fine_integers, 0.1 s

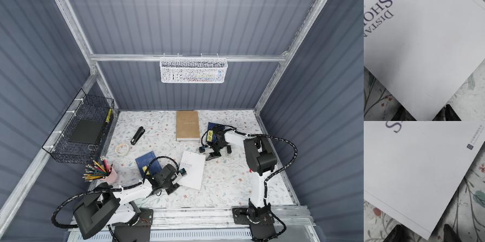R 331 -105 14, -15 51 -84, 96 28 0, 43. L 167 87 18, 25 -47 -85, -88 -48 0, 43. Camera -98 55 913, 63 -1 -78, -1 -100 0
33119,-10550,1404,-15971,-21164,-4586,4348,16739,8712,1804,23851,-14174,6862,4329

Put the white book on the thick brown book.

30307,-10077,200,-15790,-20712,-3491,4227,17462,8680,1657,24147,-13998,7050,4225
